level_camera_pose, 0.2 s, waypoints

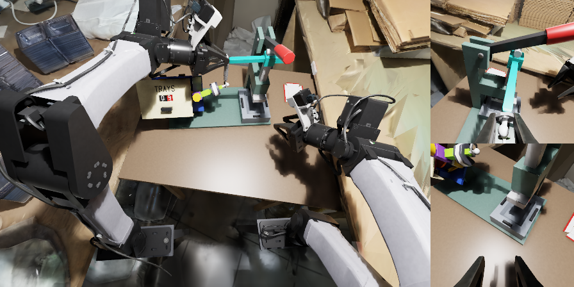R 201 457 270, -50 57 65, 79 0 61, 36. L 26 353 408, 93 30 20, 26 -15 -96, 20. Camera 599, 1 91 41, 100 -1 0
R550614318450557565579500561036 L507588352593530520526485404020

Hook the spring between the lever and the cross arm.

R550614318450557565579499561036 L507591352591536520528483405000
